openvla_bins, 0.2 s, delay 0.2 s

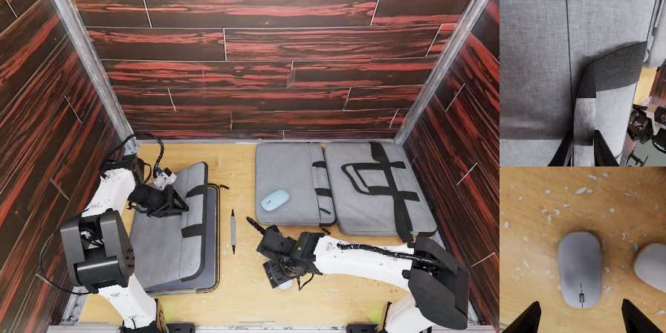R 98 300 830, -9 44 89, 91 -33 25, 79. L -206 131 866, 65 40 65, 75 -45 -48, 18. Camera 905, -1 -63 -78

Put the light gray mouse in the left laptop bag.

126 134 142 129 123 124 214 128 128 128 128 128 128 0
